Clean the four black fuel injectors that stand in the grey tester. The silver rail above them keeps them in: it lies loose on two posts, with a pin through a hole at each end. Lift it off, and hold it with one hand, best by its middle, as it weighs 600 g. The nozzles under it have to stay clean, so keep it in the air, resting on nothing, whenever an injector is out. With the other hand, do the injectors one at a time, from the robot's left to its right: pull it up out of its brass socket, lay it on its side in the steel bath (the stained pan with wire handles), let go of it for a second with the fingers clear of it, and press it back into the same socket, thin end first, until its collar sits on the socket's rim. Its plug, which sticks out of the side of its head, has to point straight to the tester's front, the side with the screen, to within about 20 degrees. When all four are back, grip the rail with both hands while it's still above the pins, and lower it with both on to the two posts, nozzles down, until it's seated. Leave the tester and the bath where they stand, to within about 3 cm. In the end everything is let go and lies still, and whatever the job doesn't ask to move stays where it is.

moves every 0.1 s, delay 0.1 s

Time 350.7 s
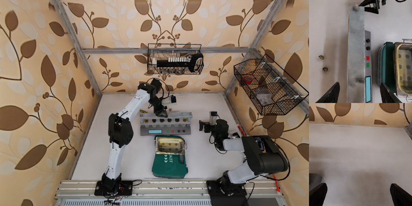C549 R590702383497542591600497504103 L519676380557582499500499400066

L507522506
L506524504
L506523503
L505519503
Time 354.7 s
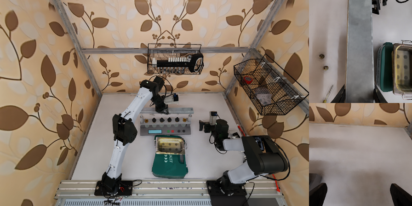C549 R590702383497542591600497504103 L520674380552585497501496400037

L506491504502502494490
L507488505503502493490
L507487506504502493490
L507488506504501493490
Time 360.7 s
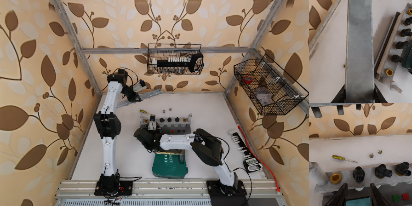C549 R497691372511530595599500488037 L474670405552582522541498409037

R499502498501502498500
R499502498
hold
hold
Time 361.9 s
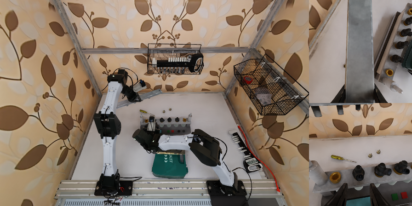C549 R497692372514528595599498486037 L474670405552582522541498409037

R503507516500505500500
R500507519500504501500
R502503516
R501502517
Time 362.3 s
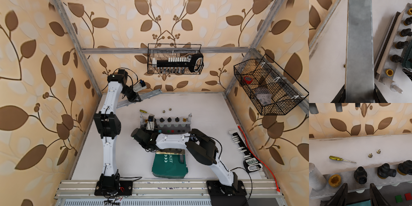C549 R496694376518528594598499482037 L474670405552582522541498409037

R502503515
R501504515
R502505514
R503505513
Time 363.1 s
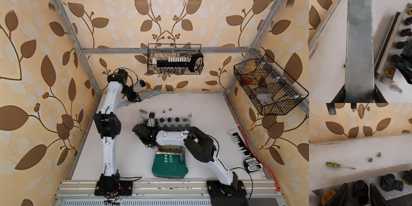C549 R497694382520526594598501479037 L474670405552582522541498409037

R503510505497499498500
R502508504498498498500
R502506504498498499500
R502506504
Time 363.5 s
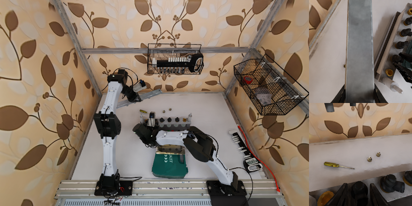C549 R497695382521526594598500479037 L474670405552582522541498409037

R502507503498499499500
R502507503497499499500
R502507502498499499500
R501506501
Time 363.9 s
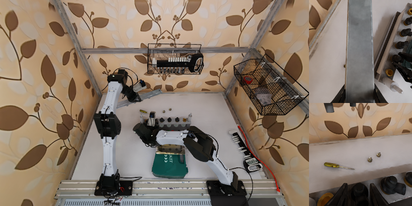C549 R498695383520527594598500479037 L474670405552582522541498409037

R501505500
R500503500
hold
hold
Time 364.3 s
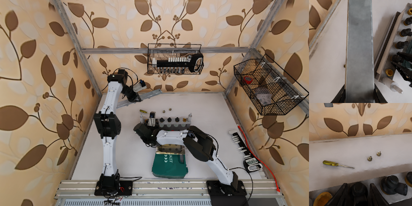C549 R498697383520528594598498480037 L474670405552582522541498409037

hold
R500500500500500500463
R501500500500500500463
R500500500500500500474
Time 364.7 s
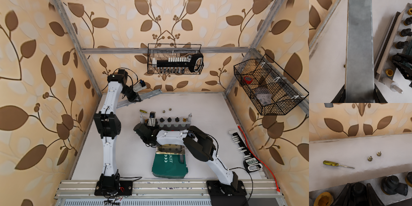C549 R498697383520528594598499480026 L474670405552582522541498409037

R500500500500500500474
R500500500500500500474
R500492501502501502490
R500484502504502503490
R500471503507504506490
R501457504510505509490
R501444504510505509490
R501432504510505509490
R501429503508504507490
R501428503505502505490
R501437502503501504490
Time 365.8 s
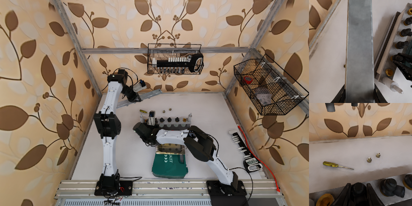C549 R498692384521528594598497479026 L474670405552582522541498409037

R501452500500499502490
R502468498
R502477498
R501475499
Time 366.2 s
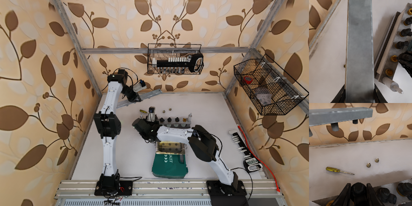C549 R498686384521529593598495480026 L474670405552582522541498409037

R500473500502500503490
R500472500502500504490
R500472500502500504490
R500473500503500505490
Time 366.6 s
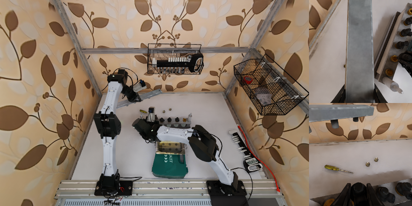C549 R498686384520530593598494481026 L474670405552582522541498409037

R500477500503501504490
R500486500502501503490
R500496500
R501504499
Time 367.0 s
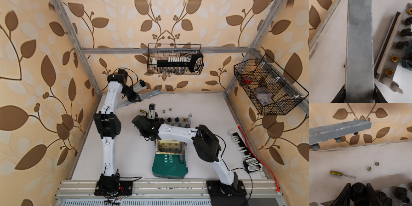C549 R497678384519528594598499480026 L474670405552582522541498409037

R501505499
R501504500
R501504500
R501504500
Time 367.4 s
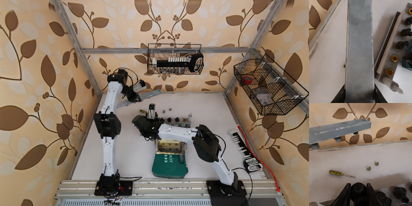C549 R498679384519529594598498480026 L474670405552582522541498409037

R501504500
R501504500
R501504500
R500504500
R500504500
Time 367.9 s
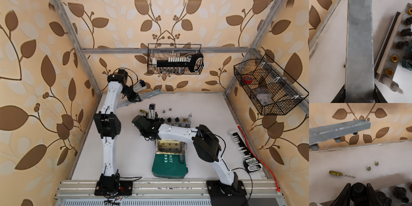C549 R498678384520528594598499480026 L474670405552582522541498409037

R500504500
R500504500
R500504500
R500504500
R500504500
R500504500
R499503500
R499502500
R499502500
R500502500
hold
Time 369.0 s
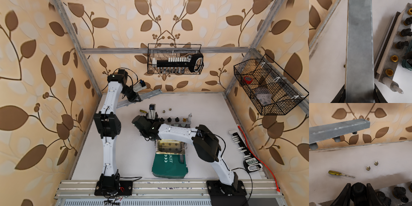C549 R498679384520528594598498480026 L474670405552582522541498409037

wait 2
R500502497497499500490
R501502493494499500490
R505504485487498501490
R508504479481497503490
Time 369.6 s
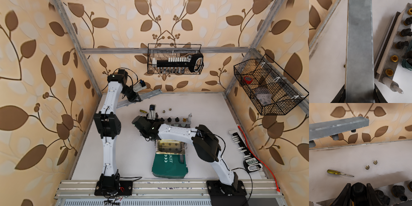C549 R499681383521531593598496479026 L474670405552582522541498409037

R511502475476497505490
R515499471473497506490
R517494468471498507490
R520489467470498508490
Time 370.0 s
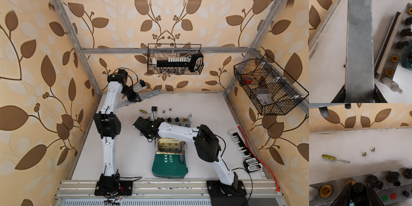C549 R502687376520552583598492482026 L474670405552582522541498409037

R519487465470498509490
R520489464470498508490
R520490463470498508490
R518491462469498508490
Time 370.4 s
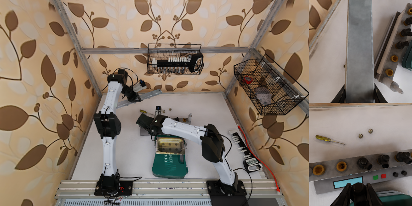C549 R507688368516573566598492484026 L474670405552582522541498409037

R517491461469498508490
R517489461469497508490
R517489459469497508490
R517487458469497508490
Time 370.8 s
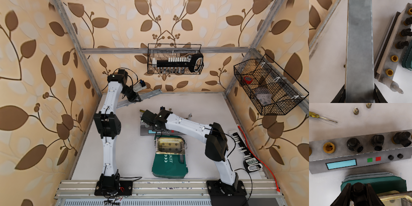C549 R512691361513589543599493486026 L474670405552582522541498409037

R516486458469496508490
R515486457470496508490
R515486457470495508490
R515485455469495509490
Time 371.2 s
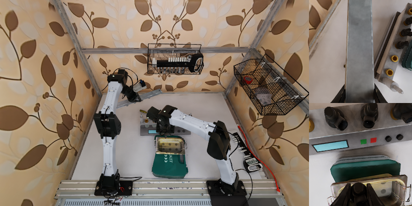C549 R517693352509598517599493487026 L474670405552582522541498409037

R516485456470495508490
R515486458472495508490
R514486461476495507490
R510485467482495505490
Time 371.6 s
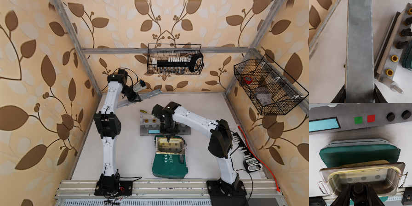C549 R521694345504600494599495489026 L474670405552582522541498409037

R508486472485496505490
R507486475487496505490
R508488476488497505490
R509489477488497504490
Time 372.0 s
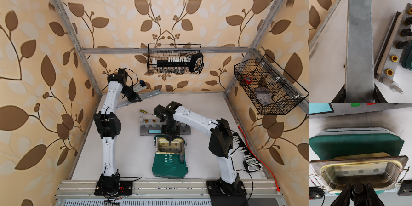C549 R522695342503599484600496492026 L474670405552582522541498409037

R508487479490497504490
R506487481491497504490
R505489482492498504490
R505488483494498504490
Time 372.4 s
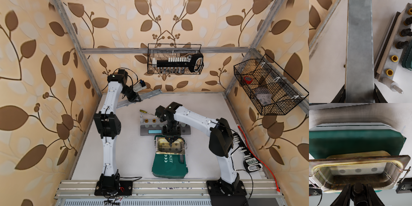C549 R523696340503598479600496493026 L474670405552582522541498409037

R504487485495498504490
R502484488496498504490
R501482489497498505490
R501482489497498505490
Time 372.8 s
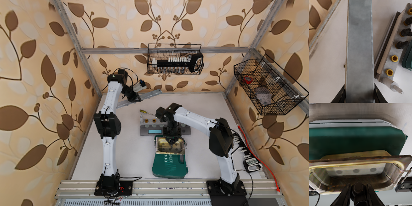C549 R524698339504597478600495493026 L474670405552582522541498409037

R501482489496498505490
R502484490497499504490
R503490491497499501490
R503496494
